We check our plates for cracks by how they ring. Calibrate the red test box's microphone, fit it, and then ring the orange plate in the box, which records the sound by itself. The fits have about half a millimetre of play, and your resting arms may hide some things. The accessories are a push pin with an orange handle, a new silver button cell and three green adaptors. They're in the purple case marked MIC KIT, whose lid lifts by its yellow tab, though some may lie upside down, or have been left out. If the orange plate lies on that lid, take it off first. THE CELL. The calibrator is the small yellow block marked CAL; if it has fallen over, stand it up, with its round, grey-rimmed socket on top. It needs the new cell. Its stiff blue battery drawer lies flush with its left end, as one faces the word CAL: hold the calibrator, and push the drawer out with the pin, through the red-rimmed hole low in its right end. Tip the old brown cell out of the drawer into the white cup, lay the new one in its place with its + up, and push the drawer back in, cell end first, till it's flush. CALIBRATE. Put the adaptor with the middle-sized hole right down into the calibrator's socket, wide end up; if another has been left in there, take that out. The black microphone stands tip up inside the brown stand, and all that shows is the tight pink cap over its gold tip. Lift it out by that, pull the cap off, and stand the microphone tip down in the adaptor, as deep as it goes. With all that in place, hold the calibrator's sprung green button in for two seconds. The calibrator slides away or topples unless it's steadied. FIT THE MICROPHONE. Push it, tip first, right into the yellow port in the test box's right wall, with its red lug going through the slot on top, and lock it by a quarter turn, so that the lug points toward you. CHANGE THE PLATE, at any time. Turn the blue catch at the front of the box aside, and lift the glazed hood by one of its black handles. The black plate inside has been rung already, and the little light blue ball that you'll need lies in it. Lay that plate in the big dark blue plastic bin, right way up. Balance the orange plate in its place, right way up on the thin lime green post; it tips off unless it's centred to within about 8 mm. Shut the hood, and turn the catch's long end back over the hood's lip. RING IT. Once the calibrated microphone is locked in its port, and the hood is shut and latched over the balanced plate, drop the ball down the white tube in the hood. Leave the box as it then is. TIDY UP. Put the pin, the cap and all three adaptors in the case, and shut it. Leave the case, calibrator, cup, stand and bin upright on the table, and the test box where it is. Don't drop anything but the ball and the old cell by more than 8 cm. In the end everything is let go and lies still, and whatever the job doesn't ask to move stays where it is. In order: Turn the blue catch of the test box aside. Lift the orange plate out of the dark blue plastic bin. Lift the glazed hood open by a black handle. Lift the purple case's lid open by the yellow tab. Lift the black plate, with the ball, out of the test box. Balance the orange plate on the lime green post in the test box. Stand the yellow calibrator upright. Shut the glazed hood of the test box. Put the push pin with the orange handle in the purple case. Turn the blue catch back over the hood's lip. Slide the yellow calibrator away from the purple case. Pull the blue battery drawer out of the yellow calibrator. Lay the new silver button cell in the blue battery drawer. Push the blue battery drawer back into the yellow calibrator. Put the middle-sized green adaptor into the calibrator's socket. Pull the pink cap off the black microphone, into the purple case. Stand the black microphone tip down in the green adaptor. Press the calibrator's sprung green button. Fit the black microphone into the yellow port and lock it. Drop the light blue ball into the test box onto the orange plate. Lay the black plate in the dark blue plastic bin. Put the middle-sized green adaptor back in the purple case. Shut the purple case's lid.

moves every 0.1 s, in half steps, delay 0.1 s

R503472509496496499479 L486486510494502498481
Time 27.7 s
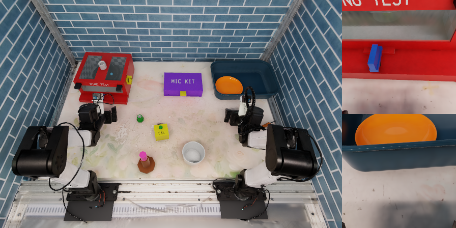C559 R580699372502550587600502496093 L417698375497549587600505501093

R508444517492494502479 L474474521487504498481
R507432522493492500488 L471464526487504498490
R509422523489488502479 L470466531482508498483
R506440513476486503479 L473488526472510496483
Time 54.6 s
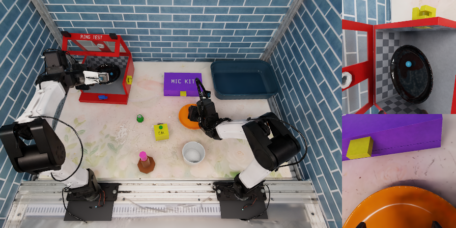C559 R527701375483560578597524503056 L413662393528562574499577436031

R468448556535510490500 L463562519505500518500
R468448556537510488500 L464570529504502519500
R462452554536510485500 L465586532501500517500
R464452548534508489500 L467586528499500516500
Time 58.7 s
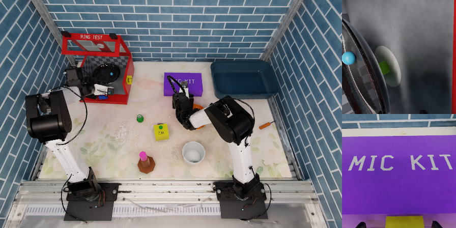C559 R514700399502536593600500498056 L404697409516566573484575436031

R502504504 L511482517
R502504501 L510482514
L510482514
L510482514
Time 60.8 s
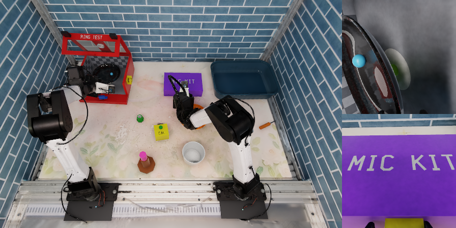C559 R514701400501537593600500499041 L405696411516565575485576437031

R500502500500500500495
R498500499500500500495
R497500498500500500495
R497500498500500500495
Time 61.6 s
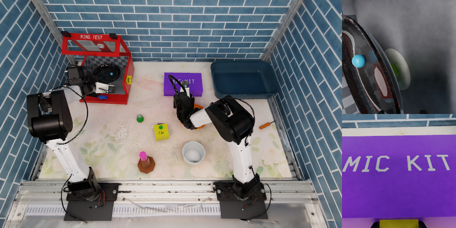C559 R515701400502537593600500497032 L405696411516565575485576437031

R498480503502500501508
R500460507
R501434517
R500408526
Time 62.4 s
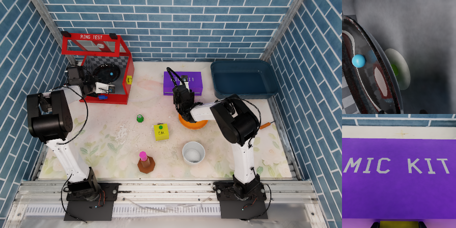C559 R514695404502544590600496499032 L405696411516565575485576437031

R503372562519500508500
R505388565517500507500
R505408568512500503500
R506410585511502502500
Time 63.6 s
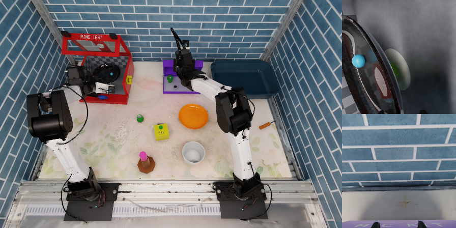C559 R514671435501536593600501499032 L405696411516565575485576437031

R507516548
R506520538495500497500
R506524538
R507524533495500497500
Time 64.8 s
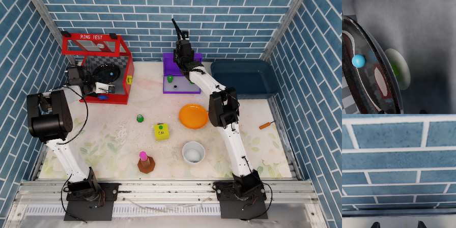C559 R514671450501535594600501498032 L405696411516565575485576437031

R505520503497500498523
R505520503497500498523
R505518503497500498513
R508514503
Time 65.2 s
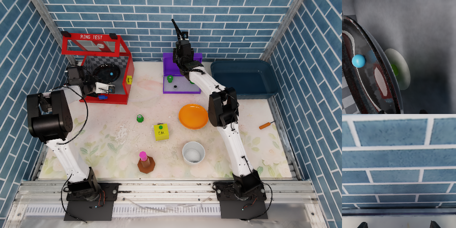C559 R514672450500535594600502500054 L405696411516565575485576437031

R509512501
R508512503
R508512503
R508512503
R507510500
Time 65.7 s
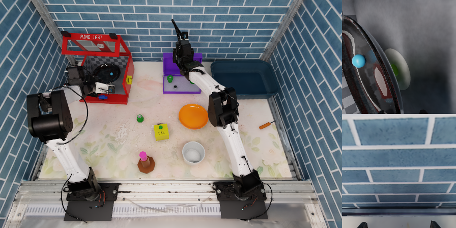C559 R514673451500535594600501500054 L405696411516565575485576437031

R507510500
R507510500
R506510499
R503510499
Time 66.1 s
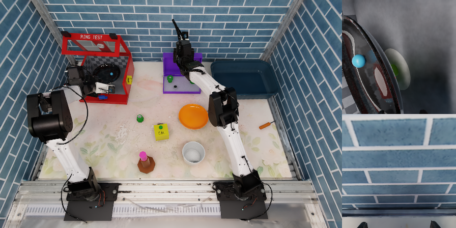C559 R514672451500535594600501500054 L405696411516565575485576437031

R501510498
R501510498
R501510498
R501510498
R501510498
R501510498
R501510498
R501508498
R501508498
R500480488 L500500500498500499469
R500452481 L500500500498500499469
R502424472 L500500500498500499488
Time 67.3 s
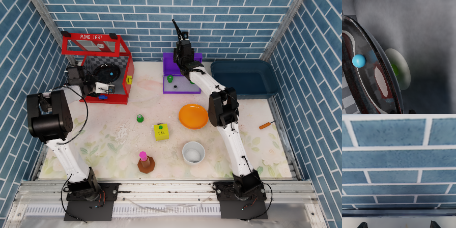C559 R514673451500535594600501499054 L405696411516565575485576437004

R501418469
R496414445494500501495 L500494500
R490408421492498502495 L500496500
R487404400489498502500 L500496500
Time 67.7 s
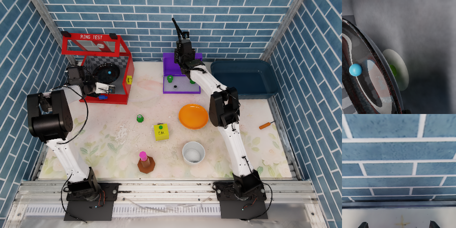C559 R516673446503543590600498498050 L405696411516565574485576436004

R482406421497498505500 L500496500
R484406422497498508500 L500496500
R485406418499498509500 L500496500
R487400407498500511500
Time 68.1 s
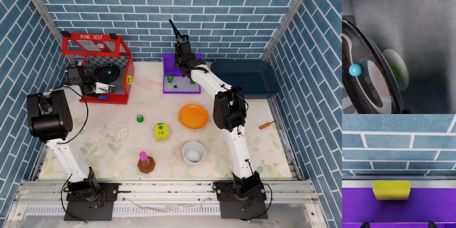C559 R516675433505556582600494498050 L405696411516565574485576436004

R483386402503500514493
R479382405505500515493
R482394407503500517500
R484414408502500516500 L500476500
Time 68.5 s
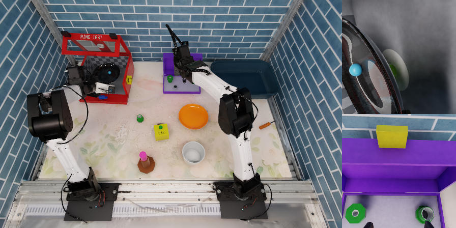C559 R515673418505565576600494499044 L405696411516565574485576436004

R487430407500500514500 L501456498
R486438409497500515500 L501440498504500501497
R482442414497500515500 L507436471504496501497
R481446416497500515500 L512434446504490501497
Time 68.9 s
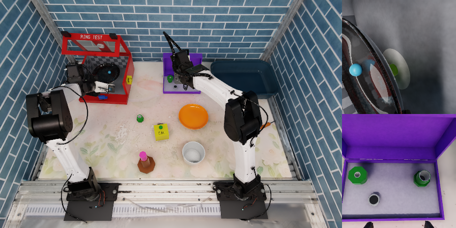C559 R516676404506573568600493498044 L405693411516567573485575435004

R482448421499500516500 L515446431503488499497
R482440447505498518500 L518464418500484500497
R480428475512498518500 L516480414500480500497
R480420494517498518500 L513486408500478500497
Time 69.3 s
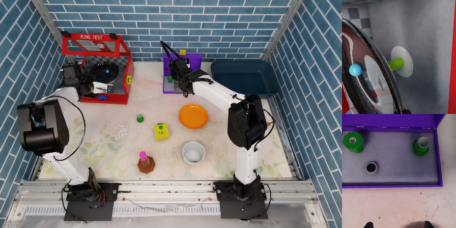C559 R516680395508579561600492497044 L408685399513566574489575435004

R479418498518496519500 L506486437502482501497
R478416500520496518500 L502480442504480501497
R478416500520496518500 L504482436504480501497
R480420501518496517500 L510486416502478501497
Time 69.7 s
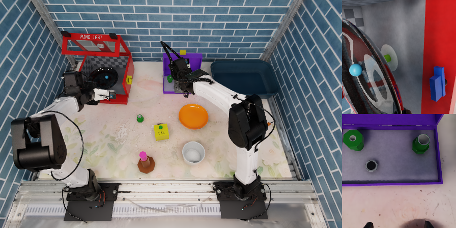C559 R516678394506578562600494497044 L411684388507566574494575434004

R482438502516498513500 L507484435502482501497
R487462506511498509500 L506488437502480501497
R491484506505500503500 L504500428500476500497
R497496505 L510512408497472501497
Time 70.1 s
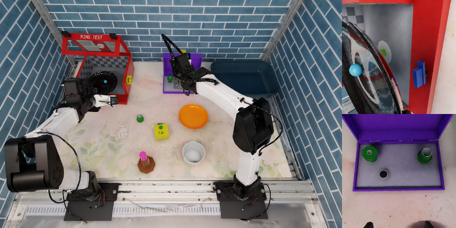C559 R514670394501574567600500498044 L414680377502565576498576435004

R498498503 L505508431499476502497
L501518436500472500497
R502504501 L500532435500468500497
R502506501 L507546421499464502497
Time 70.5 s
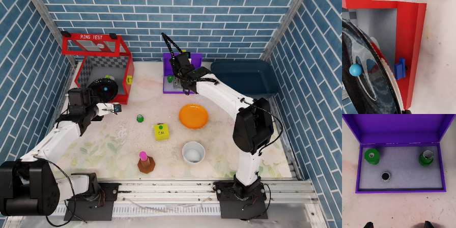C559 R513669394501574568600501498044 L417682366496566575504575434004

R502506501 L500532442502470501497
R502506501 L494532451503466502497
R503508499 L494542451503462502497
R503510499 L502556439503460502497
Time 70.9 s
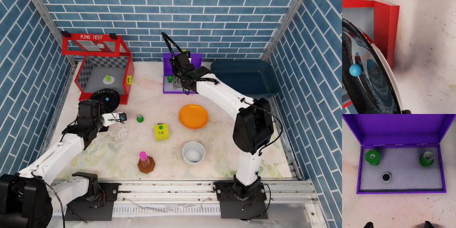C559 R513668395501573568600501498044 L421689356488568573510574433004

R503510499 L496540455506466502497
R503510499 L482538469508466503497
R503510499 L478536483511470502497
R503510499 L481544485508474503497
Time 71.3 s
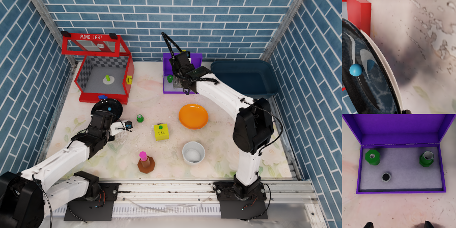C559 R513668394501573568600501498044 L423697349481569570517572433004

R503508499 L487542487508480503497
R503506499 L489530495511482502497
R503504499 L490518501513484502497
L489512502513486502497
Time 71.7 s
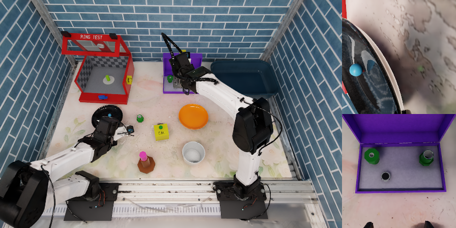C559 R513669394501574567600500498044 L424704346477571567520571432004

L488508504513488502497
L488510504512490503497
L488512507511492502497
L489514505511492502497
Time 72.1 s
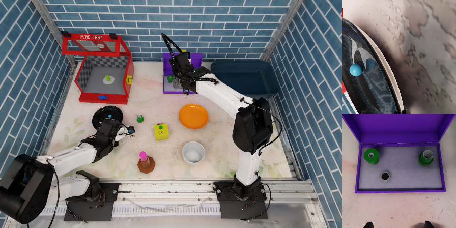C559 R513669394501574567600500498044 L424706347477570568521572434004

L489510505511492502497
L488504504511492502497
L489500502509494504497
L488500500508494503497
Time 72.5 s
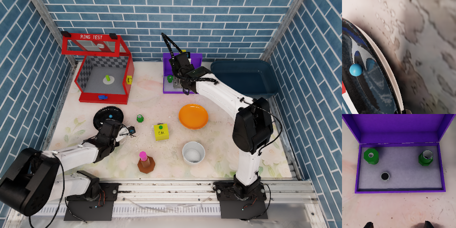C559 R513669394501574567600500498044 L424708348477569569522573435004

L487500498507494504497
L485500497507494504497
L486500496507494504497
L488500497504494505497
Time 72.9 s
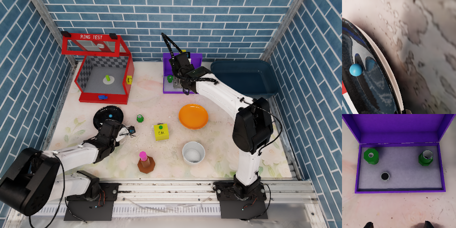C559 R513669394501574567600500498044 L424708347476568570522574436004

L492496502505496503497
L496496502
hold
hold
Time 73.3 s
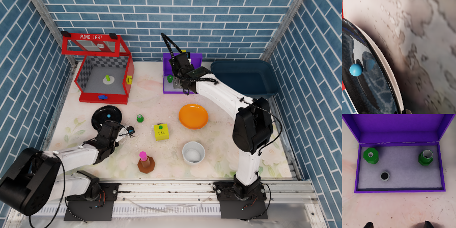C559 R514669394501574567600500498044 L423708348474566571522575438004

hold
hold
hold
L501502498498500499514
L501502498498500499513
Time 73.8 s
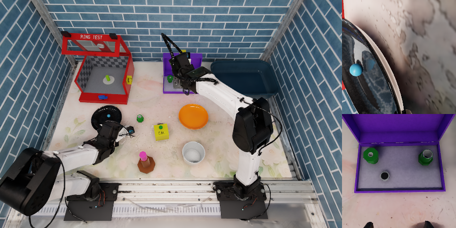C559 R514669394501574567600500498044 L423708348474565571522576439006

L501502498498500499510
hold
L499504497
hold
L509478479
L519454460501500498500
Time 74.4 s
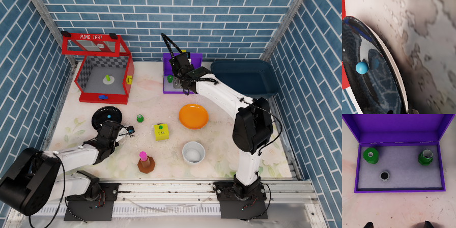C559 R514669394501574567600500498044 L423707347474565571523576439016

L539448463491496489500
L546460473477486485500
L545488489461480479500
L547506495456476476500
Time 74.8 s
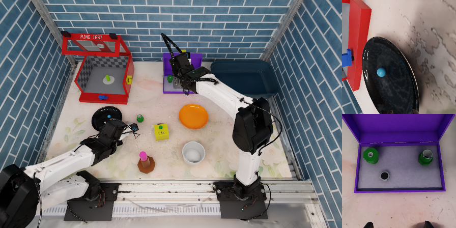C559 R514669394501574567600500498044 L433697347480569570530572438016

L547516495454476472500
L554506502457478467500
L559504505458478462500
L560504504456478461500
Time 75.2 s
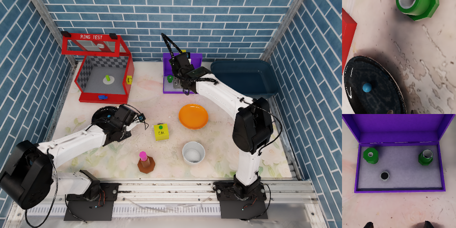C559 R514669394501574567600500498044 L442697350485583554547554430016

L560504504456478461500
L560504504456478461500
L560504504456480461500
L563504503455480463500
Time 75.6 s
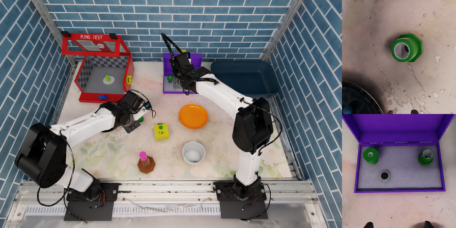C559 R514669394501574567600500498044 L452696355495591541561535429016

L564506501453480462500
L565504502454480460500
L564506501454480460500
L565506502454480460500
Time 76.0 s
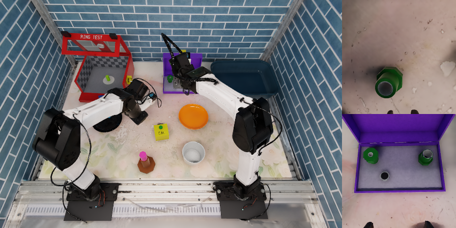C559 R514669394501574567600500498043 L464696360511597523573508432016

L567506504454482460500
L569506505454482460500
L569506505454482460500
L570506506454480460500
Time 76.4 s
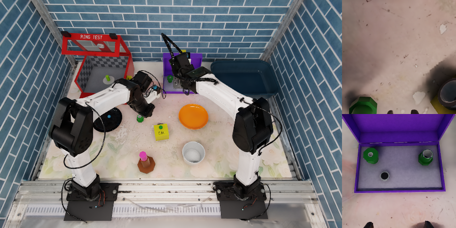C559 R514669394501574567600500498043 L475697364528596509578483440016

L570506506454480460500
L569506507454480460500
L569506512455482459500
L568504514457482457500
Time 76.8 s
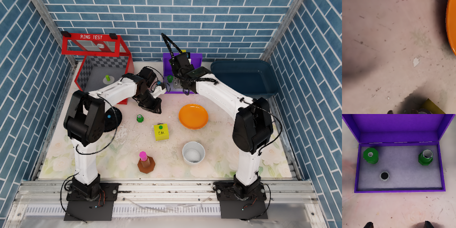C559 R514669394501574567600500498043 L485698368542591498579462451016

L547500505464486467500
L544498505468488469500
L546494511472490470500
L547494516475490469500
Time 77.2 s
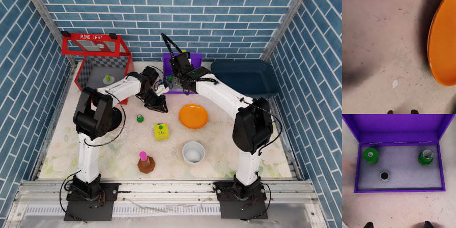C559 R514669394501574567600500498043 L494699371557582489575443465016

L534498510479492477500
L527498506480494480500
L526498505482494481500
L526498505483496482500
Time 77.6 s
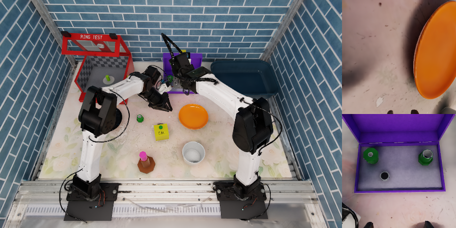C559 R514669394501574567600500498043 L498700372564576486571435473016

L523502501482496483500
L522502503484498485500
L523502501485498483500
L523502501485498483500
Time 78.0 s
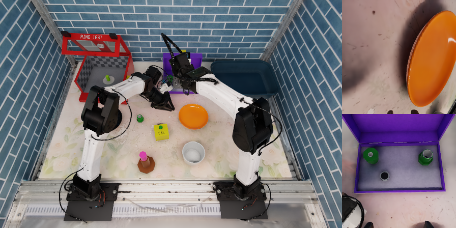C559 R514669394501574567600500498043 L501700373568572484569430479016

L517500499487500487500
L513500499489500491500
L508498498493502493500
L507498497493502493500
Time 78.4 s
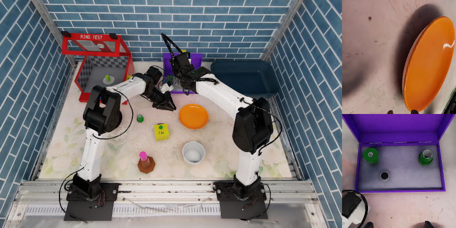C559 R514669394501574567600500498043 L502701374570569483567428482016

L505498496493502493500
L505500496494502494500
L503502495494502494500
L502502497
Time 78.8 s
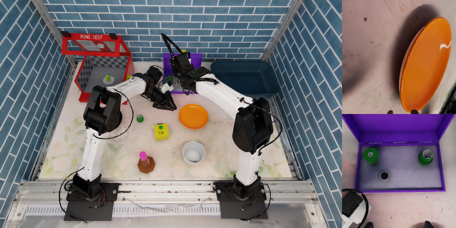C559 R514669394501574567600500498043 L503701374572568482565426483016

hold
hold
hold
hold
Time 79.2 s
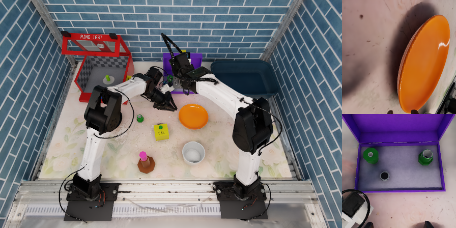C559 R514669394501574567600500498043 L504701373572566481564425484016

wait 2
L513510492
L526520486501502503500
L525522488
L527532484
L523536487
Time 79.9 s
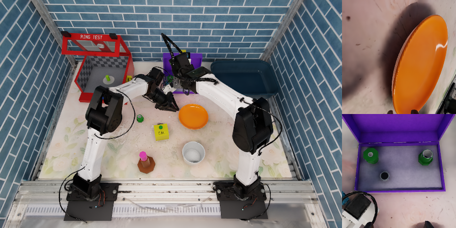C559 R514669394501574567600500498043 L507701372573566480563425482016

L514532493
L510532492
L509532494
L509534494
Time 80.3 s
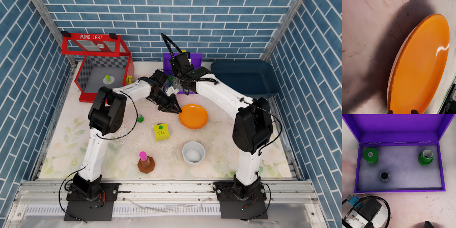C559 R514669394501574567600500498043 L510703371573565480563424482016

L507532493
L509534494
L509534497498498506500
L508534498499498504500
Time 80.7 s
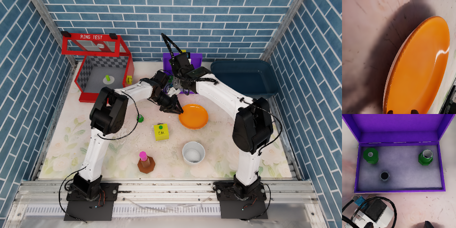C559 R514669394501574567600500498043 L512704371574565480562424482016

L504528501501496506500
L499522502501496506500
L497520501501498506500
L496522499500498507500
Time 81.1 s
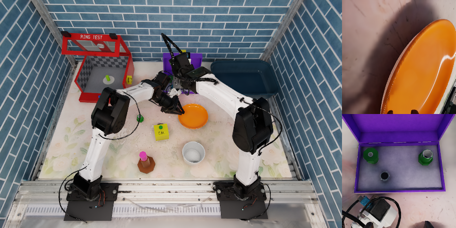C559 R514669394501574567600500498043 L513706371574564480562423483016

L497522498500498507500
L497520498500498507500
L495518497500498507500
L495516497
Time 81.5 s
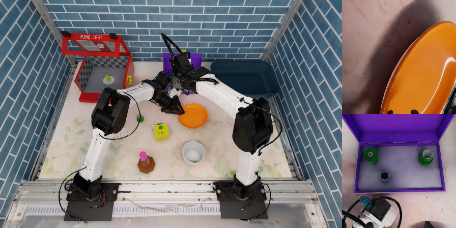C559 R514669394501574567600500498043 L513707371573565481563424482016

L495512497
L497506498
L497504498
L497504498
